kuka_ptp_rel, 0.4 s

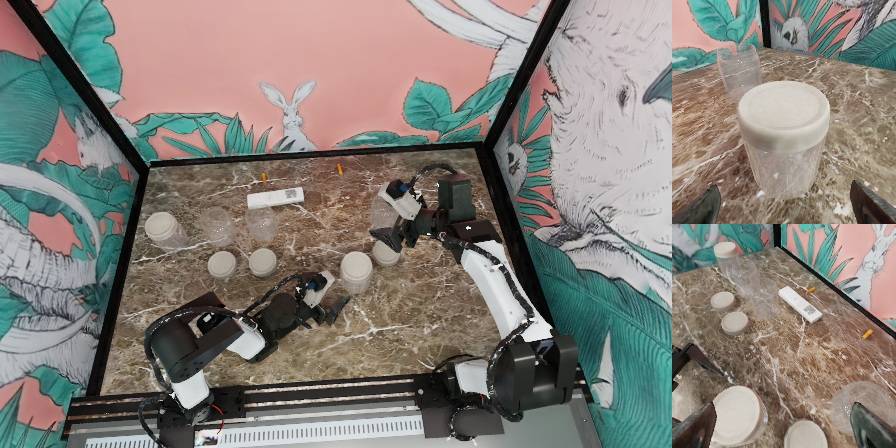R joints 7 77 66 -30 -44 -32, 347 -146 253, 45 75 -49, 86 -52 -2, 90. L joints -57 106 23 69 0 0, 252 -28 82, 59 -77 -25, -80 -61 0, 89. Camera -82 -28 992, 49 -1 -87, -6 -100 -2

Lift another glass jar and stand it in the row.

R: GRIP(90.6)
L: PTP_REL {A1 -0.06, A2 9.01, A3 11.55, A4 -3.97, A5 -0.72, A6 0.31}
L: GRIP(90.6)
